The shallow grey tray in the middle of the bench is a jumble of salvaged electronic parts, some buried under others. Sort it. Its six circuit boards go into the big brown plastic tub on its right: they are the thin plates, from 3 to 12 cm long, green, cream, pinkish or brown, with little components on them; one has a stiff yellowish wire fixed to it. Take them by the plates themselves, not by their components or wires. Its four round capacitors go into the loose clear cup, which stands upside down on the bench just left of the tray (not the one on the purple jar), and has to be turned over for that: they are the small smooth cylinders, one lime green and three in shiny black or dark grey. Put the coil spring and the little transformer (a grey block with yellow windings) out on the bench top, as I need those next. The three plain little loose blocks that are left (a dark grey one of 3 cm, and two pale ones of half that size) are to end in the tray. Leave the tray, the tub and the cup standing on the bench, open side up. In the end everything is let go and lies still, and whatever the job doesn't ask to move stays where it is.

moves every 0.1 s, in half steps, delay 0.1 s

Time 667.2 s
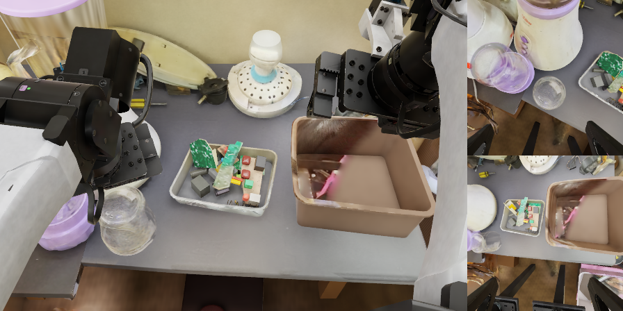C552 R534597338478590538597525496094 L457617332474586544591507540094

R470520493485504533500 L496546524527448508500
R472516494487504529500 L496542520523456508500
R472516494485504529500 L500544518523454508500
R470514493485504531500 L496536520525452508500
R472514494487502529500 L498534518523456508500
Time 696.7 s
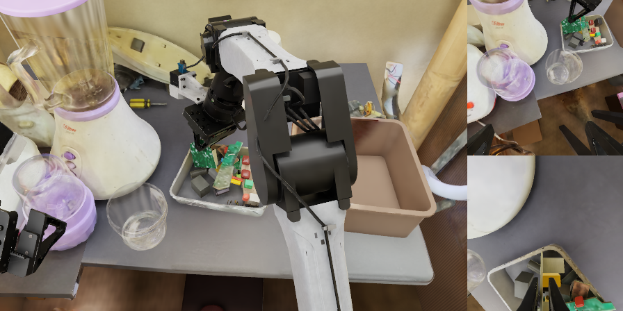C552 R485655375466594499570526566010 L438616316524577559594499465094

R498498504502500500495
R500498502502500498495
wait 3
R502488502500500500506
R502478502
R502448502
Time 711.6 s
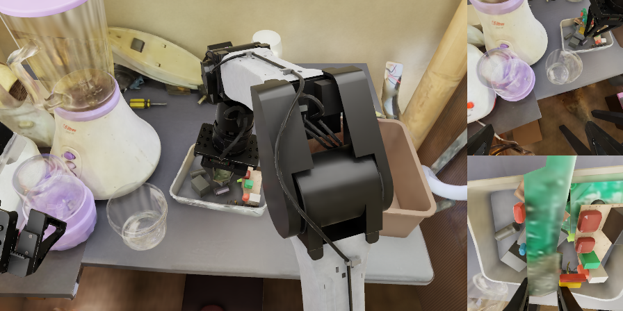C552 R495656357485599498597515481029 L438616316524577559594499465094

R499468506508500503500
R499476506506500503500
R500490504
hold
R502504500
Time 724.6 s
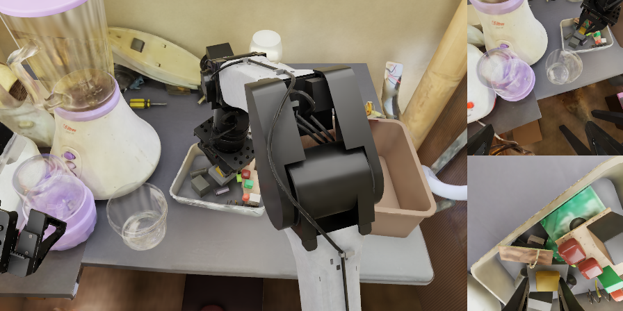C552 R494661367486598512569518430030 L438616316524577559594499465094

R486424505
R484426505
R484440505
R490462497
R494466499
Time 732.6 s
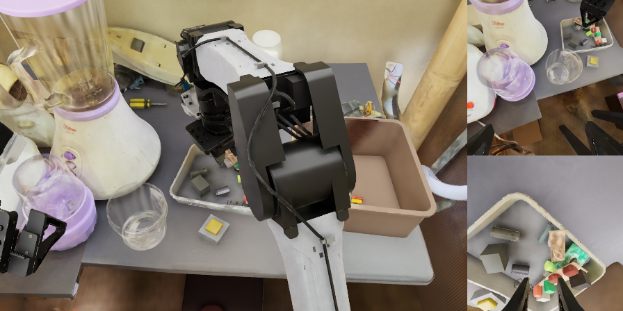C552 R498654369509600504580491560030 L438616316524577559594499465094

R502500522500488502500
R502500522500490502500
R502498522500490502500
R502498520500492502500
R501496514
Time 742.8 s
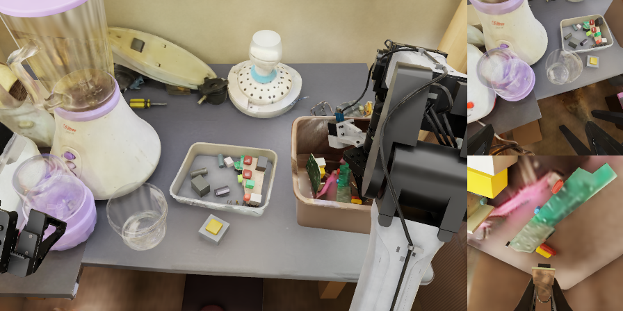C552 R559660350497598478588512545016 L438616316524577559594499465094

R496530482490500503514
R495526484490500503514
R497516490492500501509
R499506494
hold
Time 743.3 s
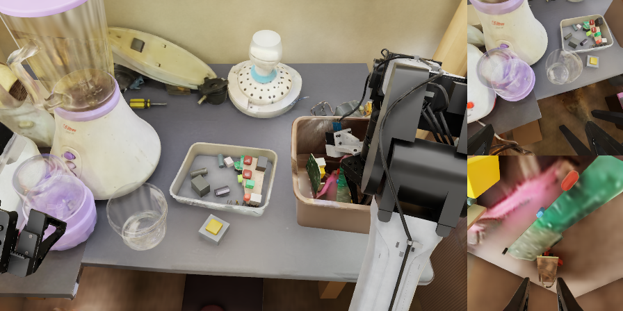C552 R558664348496596474588516544029 L438616316524577559594499465094

R500496498
R500496498
R498496498
R498496498
R500496498
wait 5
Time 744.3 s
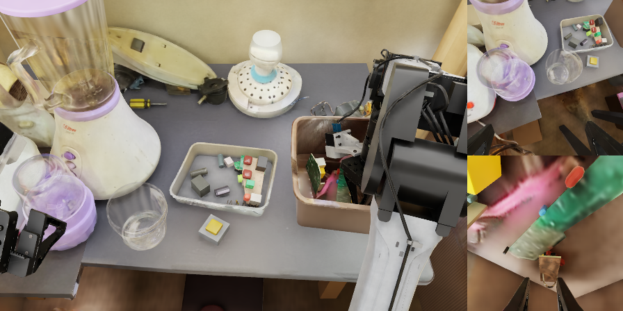C552 R558664347496596473588516544029 L438616316524577559594499465094

hold
R500482502 L525502518496506504500
R500466502 L547506536491510507500
R502458504 L553506541489512509500
R501438506508500501500 L547522540487506513494
R500422504512500503500 L537538541483502515494
R500406502516500503500 L540548546480504518494
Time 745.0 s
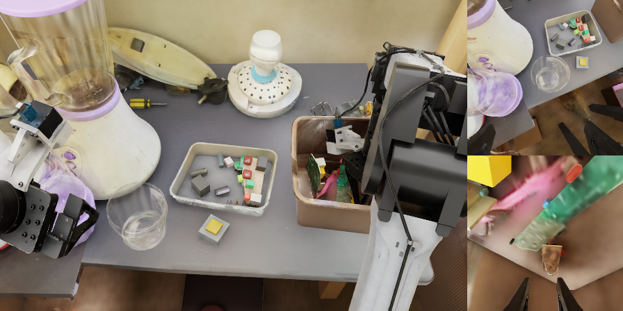C552 R558660347495596472588517544029 L449617322528581552588499453090

R496402502526500506500 L540550550480504518488
R488410501531500509500 L538552551480504520488
R482420498535500513500 L537550553480504522491
R475436492535500515500 L539548556482506523488
R470450493537498515500 L539544560484506523488
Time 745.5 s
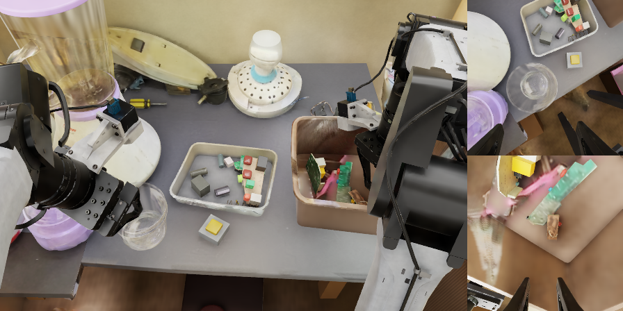C552 R558644346493599486588513545029 L462627329526590534581499442072

R468454497539498515500 L539534564488506523490
R466456503543498514500 L540530566490508523488
R465458507545500514500 L545532564490510523488
R465460505545500514500 L545536564490510523490
R463462507545498514500 L547538560488512521488
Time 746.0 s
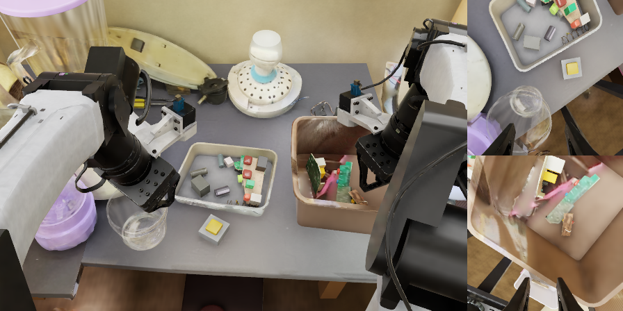C552 R552637341486599503588511546029 L473636338518597519574499433050

R463464507547498514500 L547540558486512521488
R461466505547498514500 L547542556486514521490
R461466507547498514500 L550546551484514523489
R461464507547498512500 L548548542482516523492
R463466511547498512500 L543546538482514523500
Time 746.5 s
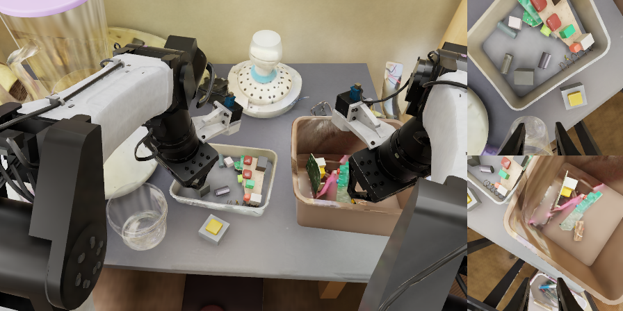C552 R545632336479595523588508547029 L485645350510599508565499424030

R473470516539500509500 L526534522484510519500
R476468518533500509500 L519530516489506515500
R480468518527500508500 L513528509491504511500
R479470512525500508500 L515530511493502511500
R481470510523500508500 L515532509493502509500
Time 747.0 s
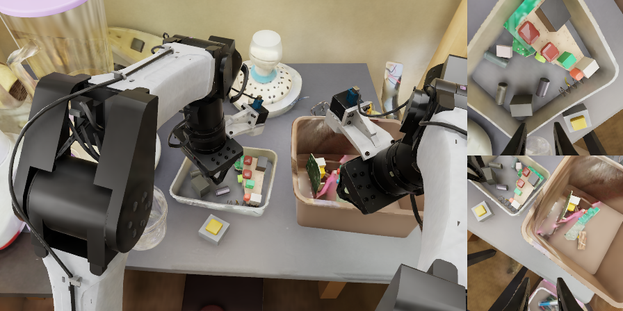C552 R541628334475590537588504548029 L492651356504600500560498420029

R483474511522500506500 L513528509495502510500
R485476513520500506500 L509522509495502510500
R487480513518500506500 L509520511497502508500
R487478513518500506500 L507520509497500508500
R487478515518500506500 L508522505495500508500
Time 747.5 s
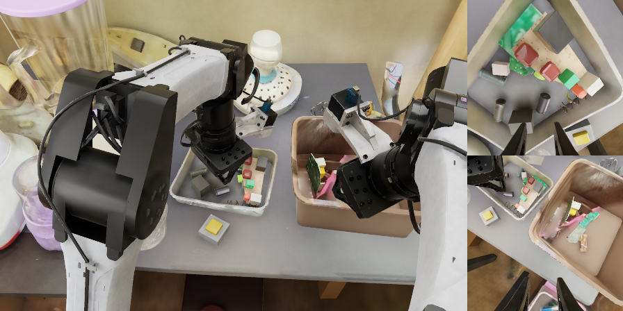C552 R539626333474587541588504548029 L495655358503600499559497419029

R487478513520498506500 L507520507495500508500
R489482515518498504500 L506516505497502508500
R491484515516498503500 L502514500497500508500
R492486519514498503500 L498510498497500508500
R494486520514500503500 L496510498497500508500
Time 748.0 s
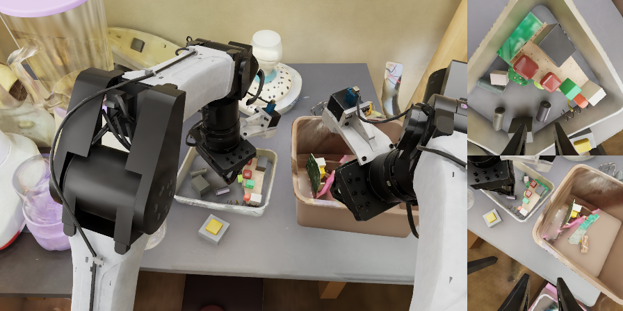C552 R537624332473586543588503547029 L497656359502600498559497419029

R494486520514498503500 L496510498497500508500
R496486520514498503500 L498510498497500508500
R497488516512498501500 L498510498497500506500
R497492510508500501500 L498506498
R497496506
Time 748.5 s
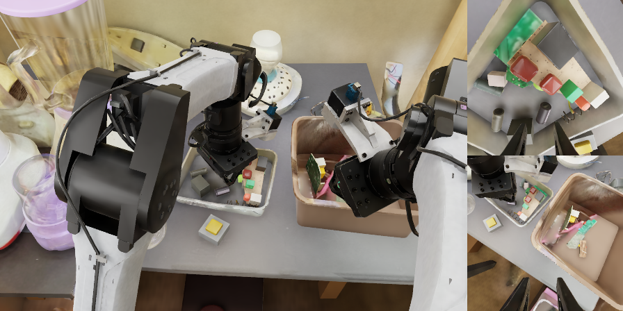C552 R537623334472584547588502548029 L497657359500600497559498419029

hold
hold
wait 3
L500512496
L501524492500502500500
L501536490
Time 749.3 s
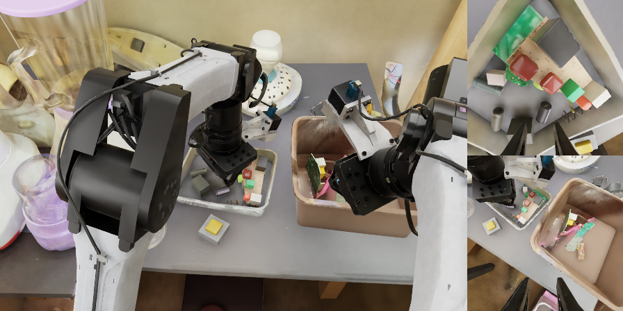C552 R537623335472583549588502547029 L496658359499600497559498419029

L501546490
L503542494
L502536498
L500528498
L500520498
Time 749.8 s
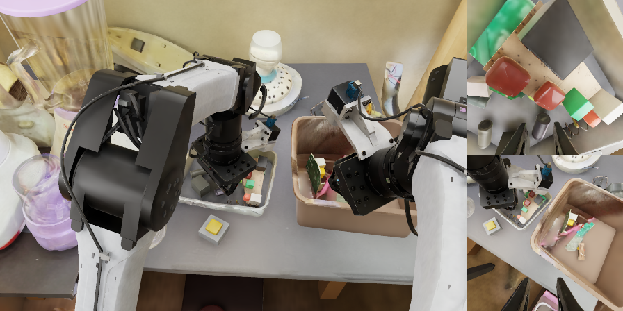C552 R537623335472583549588502547029 L496663358498600496558498419029

L500516496
L499516494
L499516492498502500495
L499516490498502500495
L499514490498502500494
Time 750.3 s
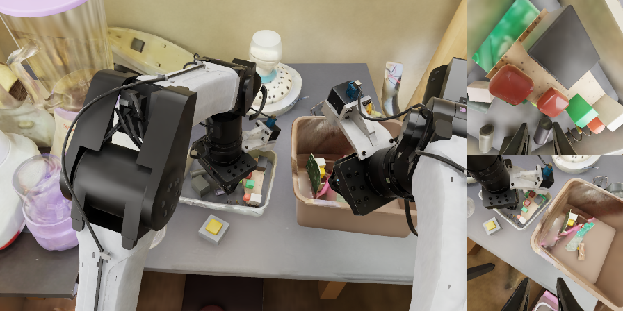C552 R537623335472583549588502548029 L497664358499600497558499419025

L499510492498502500494
L500504498500502500494
L502502500500502500494
L502502498500502500494
L500502498500502500494
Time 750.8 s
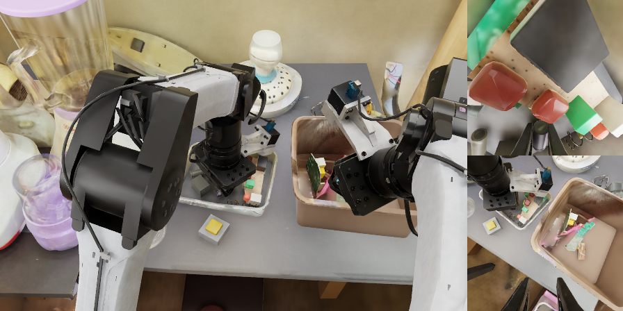C552 R537623335472583549588502548029 L496665358499600497558498419015

L500500498498500500495
L500500498498500500495
L500500498498500500495
L500490498500500500507
L500478500
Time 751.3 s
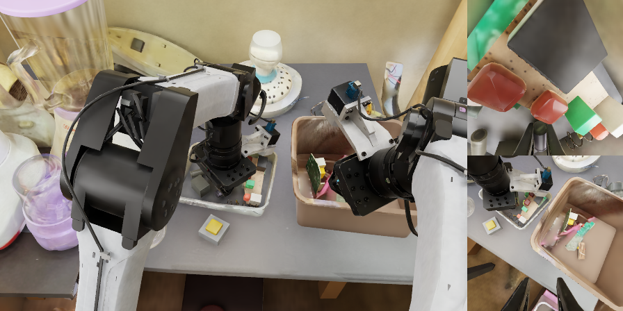C552 R537623335472583548588502547029 L496665358499600497558498419013

L500450500
L502420500
L502422504
L503436506
L500452502
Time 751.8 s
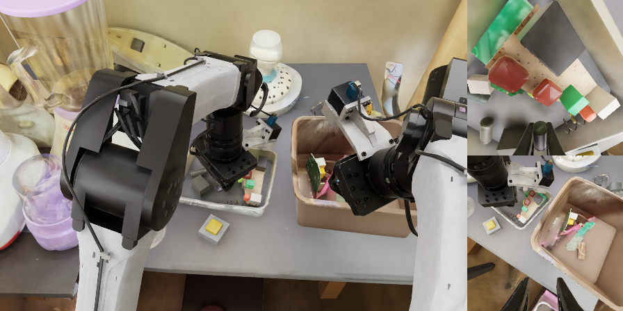C552 R537623335472583548588502547029 L496661358498600495558497419013

L500456502
L503456508506500497500
L503456510508500497500
L503460510508500497500
L503470508506500497500
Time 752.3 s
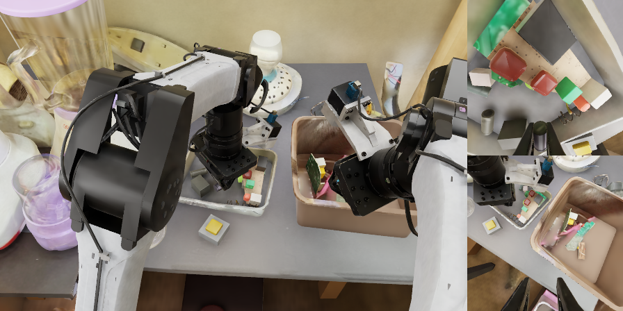C552 R537623335472583548588502547029 L496658357498600494558497418013

L502486504
hold
L498506498
L498508498
L500506498
L500506498
L500506498
L500506500
L500506498
L500506498
L500506500
L500506500
L500506500
L500506500
L500506500
L500506500
L500506500
L496474498504500500500
L492442495506500499500
L475410486514500495500
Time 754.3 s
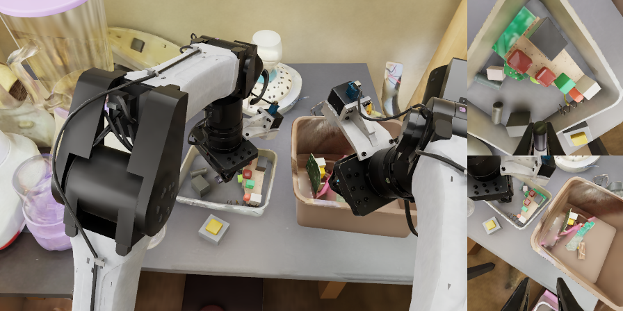C552 R537623335472583548588502547029 L497655358499600497558498418013

L460378478523500492500
L439380469529500492500
L423404461527498494500
L421440457520500498500
L423470461514502501500
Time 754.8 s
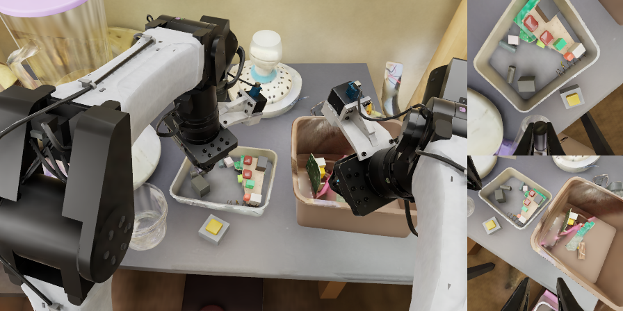C552 R537623335472583548588502547029 L488639351502600507558504419013

L423480463512502501500
L425482467512502503500
L427496467510502503500
L433510468506504503500
L446516475504504504500
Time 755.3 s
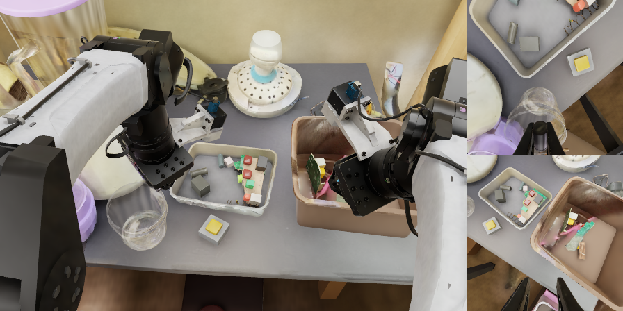C552 R537623335472583548588502547029 L473638342501600508559505420013

L457532484502504504500
L469542491502504502500
L471546491500504502500
L476532498
L484530505500502502500
